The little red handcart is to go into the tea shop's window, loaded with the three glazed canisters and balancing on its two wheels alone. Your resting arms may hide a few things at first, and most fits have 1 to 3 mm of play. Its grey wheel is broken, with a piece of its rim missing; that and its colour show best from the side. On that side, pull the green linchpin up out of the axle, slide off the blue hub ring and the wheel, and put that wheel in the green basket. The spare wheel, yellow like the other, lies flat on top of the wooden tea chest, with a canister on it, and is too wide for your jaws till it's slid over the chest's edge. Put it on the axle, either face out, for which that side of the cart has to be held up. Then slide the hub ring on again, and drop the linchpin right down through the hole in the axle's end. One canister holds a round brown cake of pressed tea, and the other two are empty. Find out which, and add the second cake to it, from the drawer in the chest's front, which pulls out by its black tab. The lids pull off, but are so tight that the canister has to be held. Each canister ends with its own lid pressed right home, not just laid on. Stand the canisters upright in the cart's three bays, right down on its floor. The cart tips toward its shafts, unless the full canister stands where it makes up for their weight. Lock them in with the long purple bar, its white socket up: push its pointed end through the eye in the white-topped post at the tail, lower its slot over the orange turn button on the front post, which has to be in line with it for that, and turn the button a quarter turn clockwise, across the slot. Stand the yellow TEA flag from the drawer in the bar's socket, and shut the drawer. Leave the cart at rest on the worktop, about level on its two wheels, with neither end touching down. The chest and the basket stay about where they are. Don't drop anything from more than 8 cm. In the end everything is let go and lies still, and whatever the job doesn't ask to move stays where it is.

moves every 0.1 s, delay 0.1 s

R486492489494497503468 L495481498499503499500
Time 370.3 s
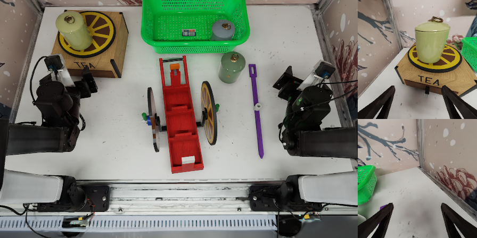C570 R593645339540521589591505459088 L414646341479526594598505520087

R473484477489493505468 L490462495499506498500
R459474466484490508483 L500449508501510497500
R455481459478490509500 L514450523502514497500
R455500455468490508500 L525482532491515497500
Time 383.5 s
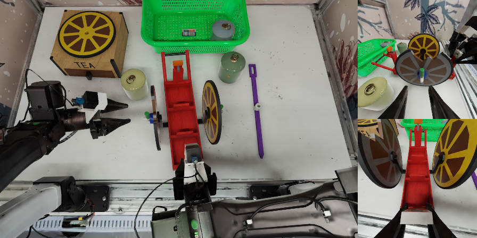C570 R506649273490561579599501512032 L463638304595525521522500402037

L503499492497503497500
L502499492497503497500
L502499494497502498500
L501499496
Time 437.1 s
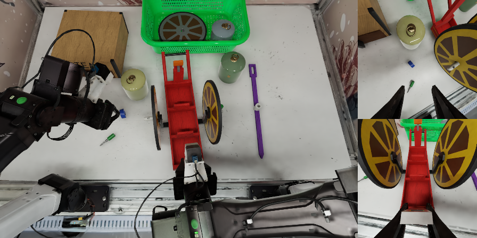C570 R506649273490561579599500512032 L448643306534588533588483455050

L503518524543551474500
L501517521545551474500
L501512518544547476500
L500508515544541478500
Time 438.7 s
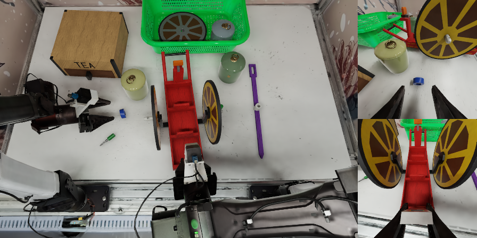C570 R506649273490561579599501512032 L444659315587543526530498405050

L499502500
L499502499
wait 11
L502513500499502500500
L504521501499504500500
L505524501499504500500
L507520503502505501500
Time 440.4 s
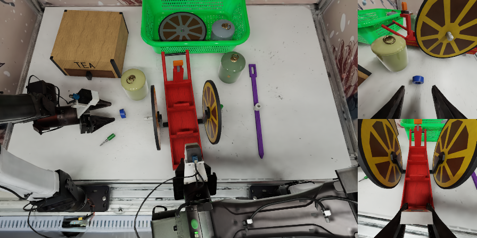C570 R506649273490561579599501512032 L444663314587543525530493405050

L509515506505504502500
L511513506505504501500
L509512504503503501500
L509510504
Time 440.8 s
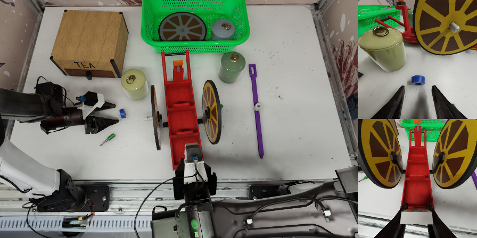C570 R506649273490561579599501512032 L446667315588543522527495404050

L509508504
L510508503
L510508503
L509507503
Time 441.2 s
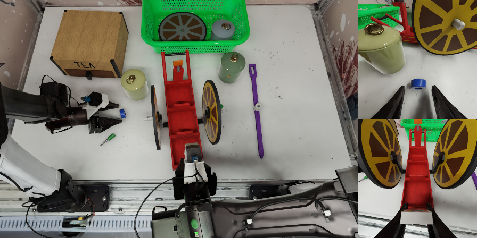C570 R506649273490561579599501512032 L449669316588543522526496404050

L507506502
L504504502
L503504501
L503504500
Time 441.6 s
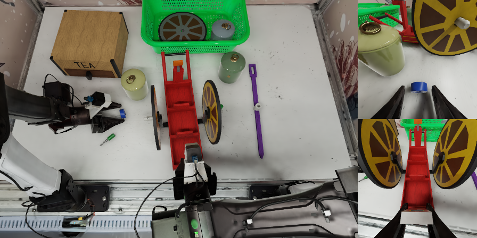C570 R506649273490561579599501512032 L450670317588543522527496404050

L503504499
L503504499
L503504498
L501502499
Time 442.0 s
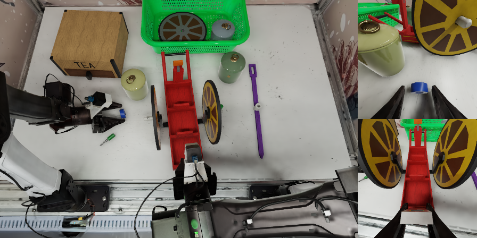C570 R506649273490561579599501512032 L450670317588543522526496404050

hold
hold
hold
L500500500500500500460
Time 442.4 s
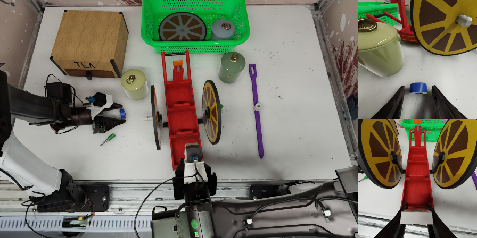C570 R506649273490561579599501512032 L451671316588543522526496404050

L500500500500500500460
L500500500500500500468
L500500500500500500472
L500500500500500500472
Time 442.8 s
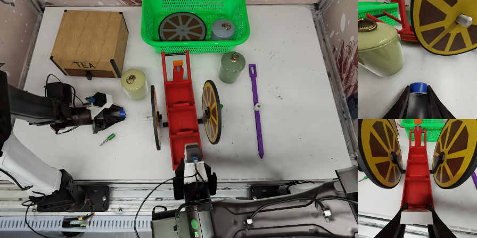C570 R506649273490561579599501512032 L451671316588543522526496404029

L500500500500500500472
L503484497500501500490
L506467493500503501490
L516452481501507502490
L525443471502510502490
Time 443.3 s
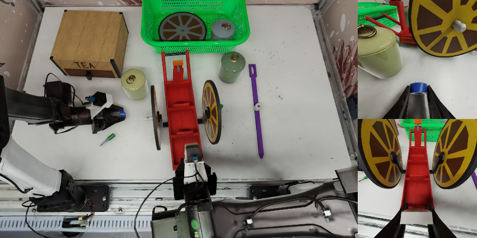C570 R506649273490561579599501512032 L452666315588544520524496403029

L529449465501511502490
L528459463498510502490
L526477473495506502490
L526490484493502501490
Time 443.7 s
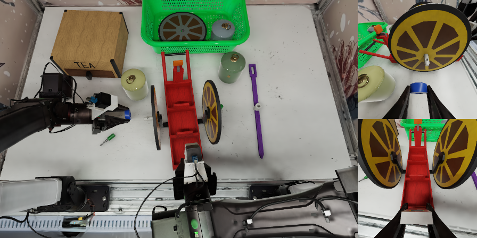C570 R506649273490561579599501512032 L460651308589545513513504401029

L517498493494499501490
L507499500497497501490
L500495506500496500490
L499494506502497500490
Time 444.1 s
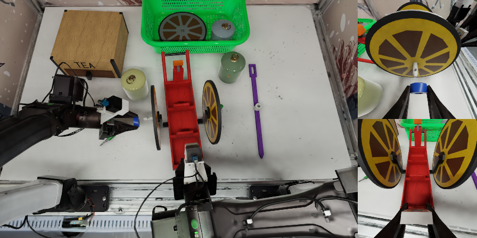C570 R506649273490561579599501512032 L467650303588547505508496400029

L499494504503498500490
L499494504503499500490
L499495503503499500490
L500498502
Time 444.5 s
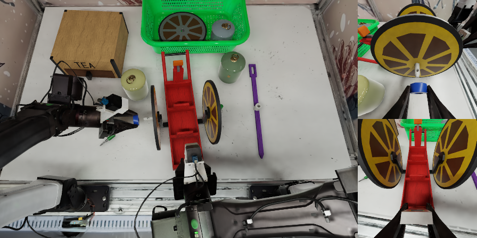C570 R506649273490561579599501512032 L467649303588547507510497401029

L500499502
L500499501
L500500500
hold
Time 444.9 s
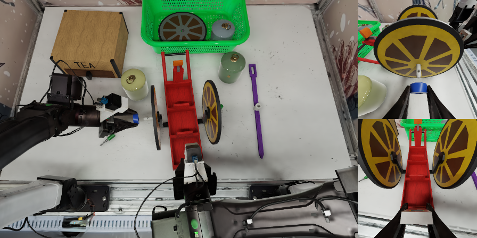C570 R506649273490561579599501512032 L467648304588547509511498401029

hold
L502501500
L505501501
L506501501
L505501501
L503501500
L502501500
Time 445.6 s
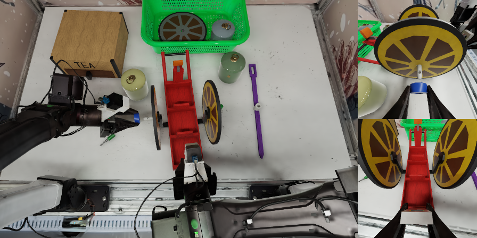C570 R506649273490561579599501512032 L468649305588547509512498401029

hold
hold
hold
hold
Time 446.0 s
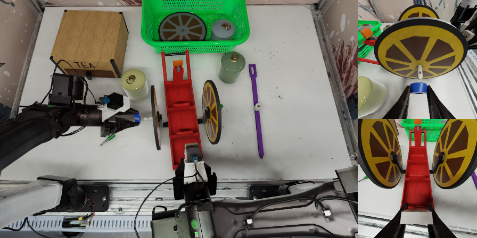C570 R506649273490561579599501512032 L468649305588547509511499401029

hold
hold
L503501500
L507501500
L510501501
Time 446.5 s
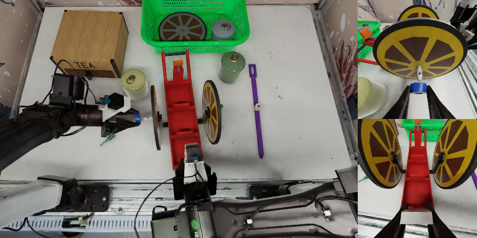C570 R506649273490561579599501512032 L469649304588547509511499401029

L511501502
L512500504
L513500506
L514500505
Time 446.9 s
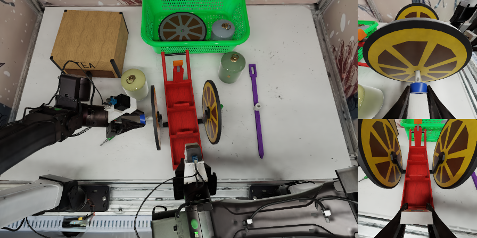C570 R506649273490561579599501512032 L472649304587548508510499401029

L510499504
L508499503
L508499503
L509500503
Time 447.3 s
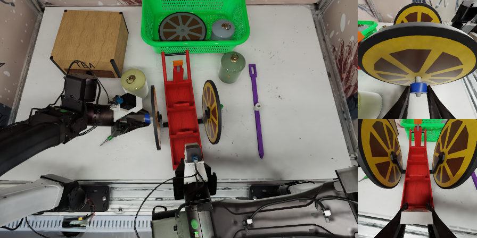C570 R506649273490561579599501512032 L475649305587548509511498401029

L510499503
L509499503
L506499503
L504499503
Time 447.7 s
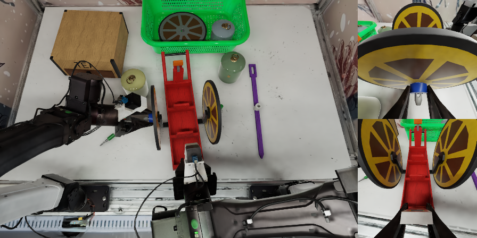C570 R506649273490561579599501512032 L478650305587548509511498401029

L502499502
L501500502
L501500502
L501500502
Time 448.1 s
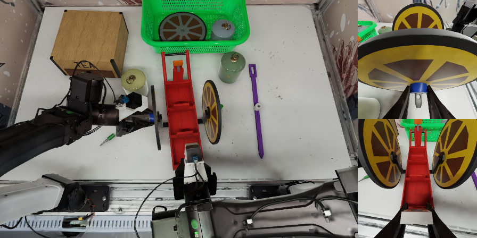C570 R506649273490561579599501512032 L478649305587548509511498401029

hold
hold
hold
hold
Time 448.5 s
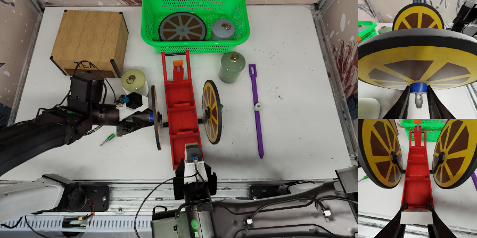C570 R506649273490561579599500512032 L479650305587548509511498401029

L500499501501501499518
L500499501500501499518
L500499501500500499516
hold
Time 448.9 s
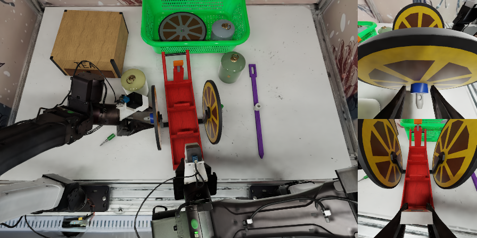C570 R506649273490561579599500512032 L479650306588547509511498401045

L500498499
L500498499
L485492496
L469485495
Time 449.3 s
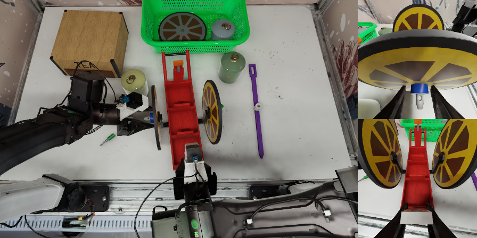C570 R506649273490561579599500512032 L479650306588547509511498401045

L455489491496495511491
L452496486492492521491
L454511477486489532494
L452526473480484540500
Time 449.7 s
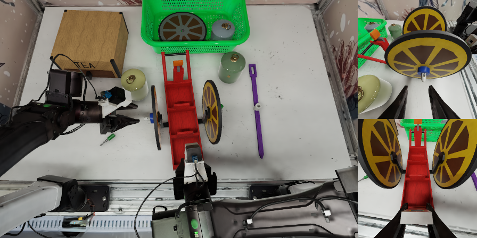C570 R506649273490561579599500512032 L467645306583554515519498402037

L447534472476480545500
L444534474476478547500
L442531475477477548500
L440528476478475549500
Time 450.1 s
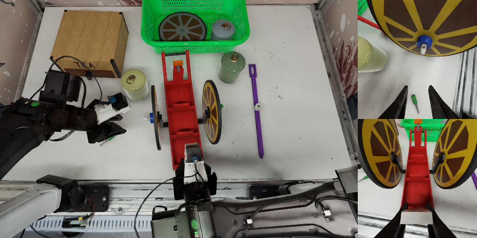C570 R506649273490561579599501512032 L455652299554583512536490407037

L442523479481476545500
L445520481483478542500
L458511487489484530500
L471503492494490520500
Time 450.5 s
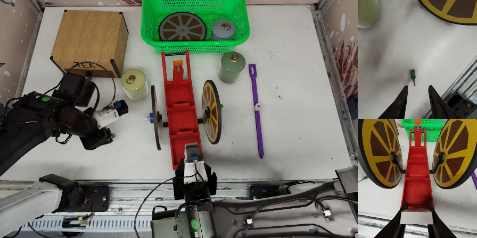C570 R506649273490561579599501512032 L442659293517599502556492417037

L482497497498494512500
L488496498499497508500
L491496498499498506500
L492497498499499506500
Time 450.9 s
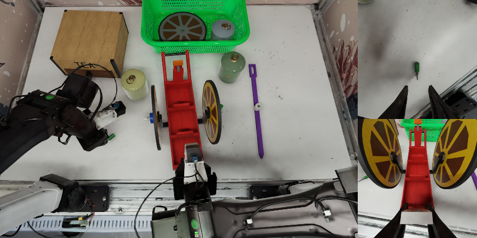C570 R506649273490561579599501512032 L438660293507600500561496421037

L494497498499499504500
L496498498499499503500
L497499498
hold
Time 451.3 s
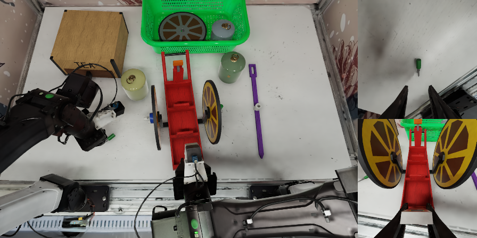C570 R506649273490561579599501512032 L436659292503600500562498422037

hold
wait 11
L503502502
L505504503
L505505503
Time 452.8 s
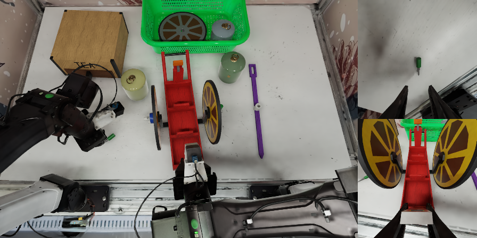C570 R506649273490561579599501512032 L436659292502600499562498422037

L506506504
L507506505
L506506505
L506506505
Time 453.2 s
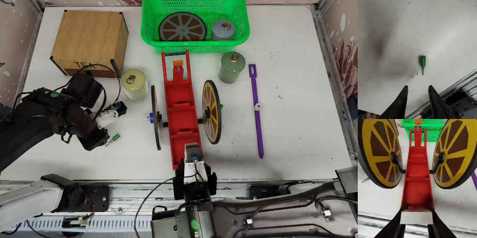C570 R506649273490561579599501512032 L438660293502600499562498421037

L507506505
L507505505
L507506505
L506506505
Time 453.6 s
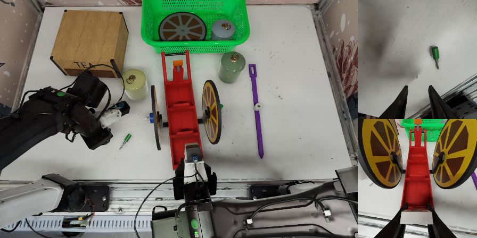C570 R506649273490561579599501512032 L439662294502600499562498421037

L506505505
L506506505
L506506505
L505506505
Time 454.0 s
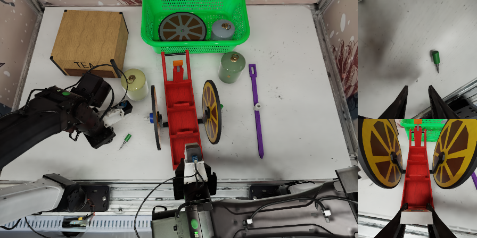C570 R506649273490561579599501512032 L441663295502600499562498422037

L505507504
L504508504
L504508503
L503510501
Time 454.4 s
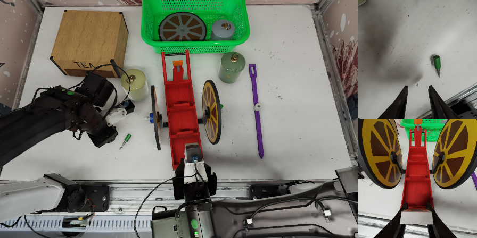C570 R506649273490561579599501512032 L442665296502600499562498422037

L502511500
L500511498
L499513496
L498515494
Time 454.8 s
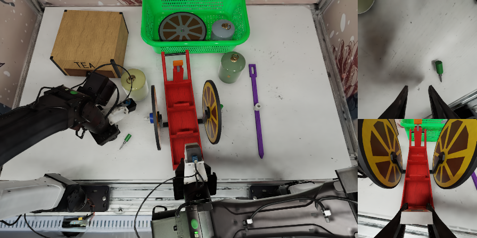C570 R506649273490561579599501512032 L443666298503600501562499422037

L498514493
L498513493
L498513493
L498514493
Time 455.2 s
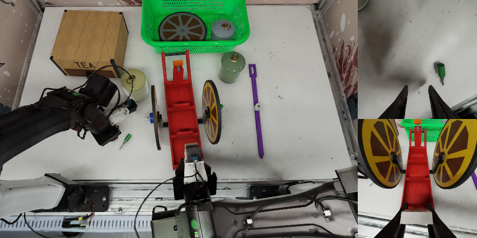C570 R506649273490561579599501512032 L443668298503600501562499422037

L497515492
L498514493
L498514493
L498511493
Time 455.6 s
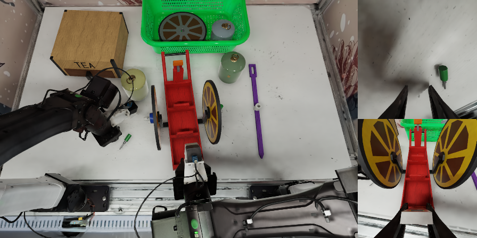C570 R506649273490561579599501512032 L443671298503600501562499422037

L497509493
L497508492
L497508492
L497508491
